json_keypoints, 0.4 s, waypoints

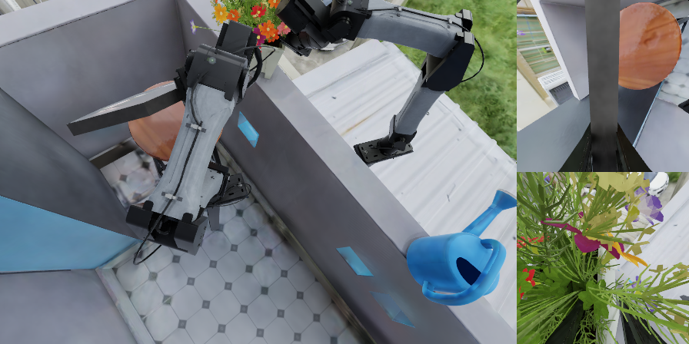R 325 17 245, 73 0 -68, -38 -83 -41, 43. L 175 323 273, 58 39 -71, -72 -16 -67, 26. Camera -199 342 769, 28 -23 -93, -30 -94 15
{"right": {"points": [237.3, 16.5, 326.9, 337.4, 43.0, 258.4, 313.3, -9.2, 232.2]}, "left": {"points": [105.2, 276.5, 358.3, 158.5, 319.3, 257.0, 191.7, 326.7, 288.1]}}

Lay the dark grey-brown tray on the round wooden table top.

{"right": {"points": [237.4, 16.5, 326.7, 337.5, 43.3, 258.3, 313.2, -9.4, 231.9]}, "left": {"points": [148.1, 259.7, 269.9, 208.3, 332.6, 195.4, 217.2, 339.5, 211.9]}}
